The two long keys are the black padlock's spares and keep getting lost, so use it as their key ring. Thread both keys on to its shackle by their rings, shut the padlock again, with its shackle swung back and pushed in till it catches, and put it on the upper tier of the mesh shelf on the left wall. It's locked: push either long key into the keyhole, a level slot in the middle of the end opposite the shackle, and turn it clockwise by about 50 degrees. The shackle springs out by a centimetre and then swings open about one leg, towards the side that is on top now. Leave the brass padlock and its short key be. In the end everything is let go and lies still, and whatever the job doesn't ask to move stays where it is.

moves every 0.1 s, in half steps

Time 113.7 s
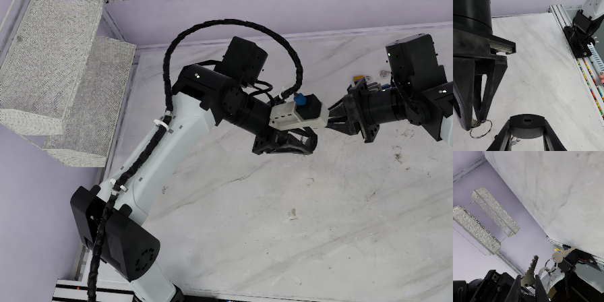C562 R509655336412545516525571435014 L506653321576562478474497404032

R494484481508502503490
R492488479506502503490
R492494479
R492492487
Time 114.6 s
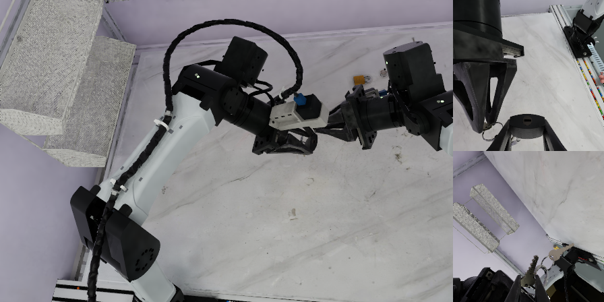C562 R507655333411544515524572435014 L506653321576562478474497404032

R499488494
R502494498
hold
R500506502
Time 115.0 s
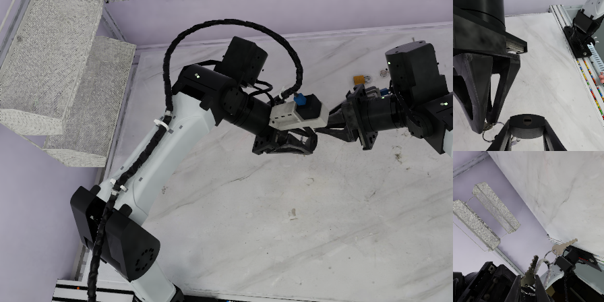C562 R507653333411543517524574437014 L506653321576562478474497404032

R500506502
R500504502
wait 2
R496502502
R494502503502500502490
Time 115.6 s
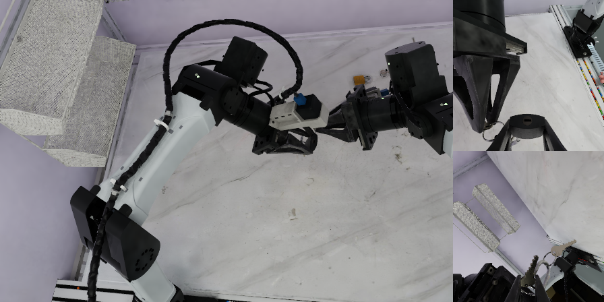C562 R507654333412544517524574437014 L506653321576562478474497404032

R492506503
R493512505
R493514505
R491516507
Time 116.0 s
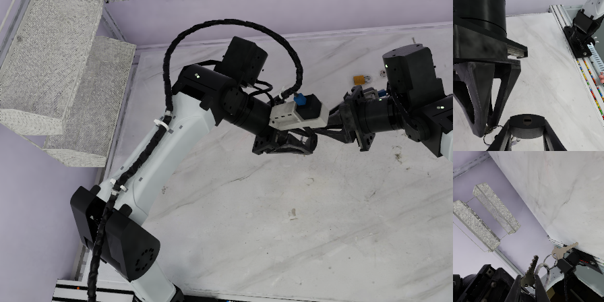C562 R506655333411543518523575438014 L506653321576562478474497404032

R493516505
R494522505
R494526503
R494530503494500499490
